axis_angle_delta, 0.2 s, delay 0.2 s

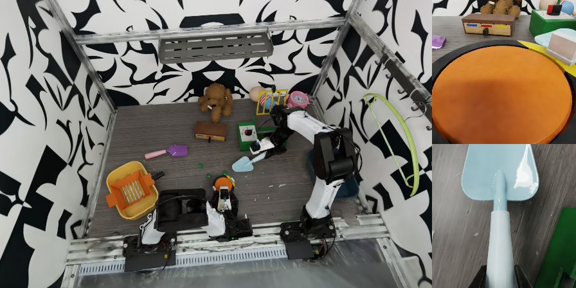R 313 -188 92, -9 35 -93, 95 31 3, 23. L 168 8 37, 96 -5 -26, -5 -100 0, 62. Camera -181 50 940, 56 -3 -83, -8 -100 -2

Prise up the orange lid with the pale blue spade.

right position: -2.8 -0.1 5.0; rotation: -0.74 -0.27 0.61 15.7; gripper: 0.0
left position: 0.0 0.0 0.0; rotation: 0.59 -0.80 0.14 0.1; gripper: 2.1
